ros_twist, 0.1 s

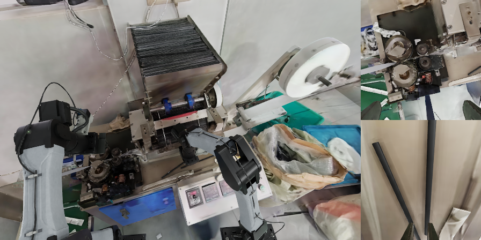R 333 -47 33, 4 2 -100, -95 -31 -4, 17. L 277 302 313, 45 1 -90, 1 -100 0, 92. Camera -73 -6 832, 65 -2 -76, -6 -100 -3

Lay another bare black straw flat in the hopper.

right_twist: {linear: {x: 0.051, y: -0.119, z: 0.010}, angular: {x: -0.04, y: 0.02, z: -0.01}}
right_gripper: {position: 0.030}
left_twist: {linear: {x: 0.000, y: 0.000, z: 0.000}, angular: {x: 0.00, y: 0.00, z: 0.00}}
left_gripper: {position: 0.092}
